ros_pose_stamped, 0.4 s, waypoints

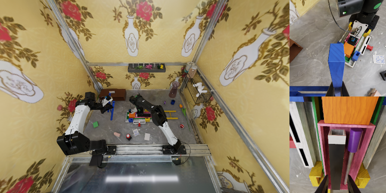R 324 -16 80, 0 -16 -99, 100 5 -1, 30. L 293 245 253, 38 -63 -67, -85 -52 0, 10. Camera -134 -53 893, 65 0 -76, 0 -100 -1
right_pose: {position: {x: 0.3240, y: -0.0156, z: 0.0805}, orientation: {x: 0.687, y: 0.722, z: -0.061, w: 0.055}}
right_gripper: {position: 0.0302}
left_pose: {position: {x: 0.2926, y: 0.2451, z: 0.2529}, orientation: {x: 0.798, y: -0.446, z: 0.352, w: 0.199}}
left_gripper: {position: 0.0095}

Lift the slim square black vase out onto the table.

right_pose: {position: {x: 0.3212, y: -0.0149, z: 0.0526}, orientation: {x: 0.693, y: 0.716, z: -0.057, w: 0.058}}
right_gripper: {position: 0.0295}
left_pose: {position: {x: 0.2928, y: 0.2451, z: 0.2530}, orientation: {x: 0.798, y: -0.446, z: 0.353, w: 0.199}}
left_gripper: {position: 0.0000}
